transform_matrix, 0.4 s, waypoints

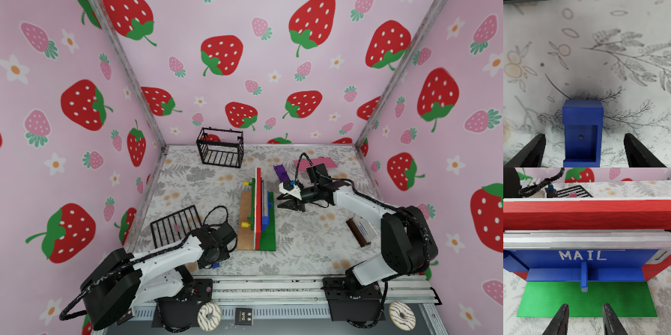R 280 -55 160, 2 87 -50, 100 -3 -1, 30. L 112 209 19, 11 5 -99, 35 -94 0, 70. Camera -117 65 878, 62 -1 -78, -1 -100 0
right matrix: 0.027 0.999 0.022 0.280 0.497 -0.033 0.867 -0.055 0.868 -0.012 -0.497 0.160; gripper: 0.030
left matrix: 0.929 0.353 0.115 0.112 0.350 -0.936 0.047 0.209 0.124 -0.003 -0.992 0.019; gripper: 0.070

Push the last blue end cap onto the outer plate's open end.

right matrix: 0.046 0.999 0.021 0.276 0.527 -0.042 0.849 -0.066 0.849 -0.028 -0.528 0.164; gripper: 0.031
left matrix: 0.932 0.345 0.111 0.111 0.341 -0.939 0.050 0.210 0.122 -0.009 -0.993 0.016
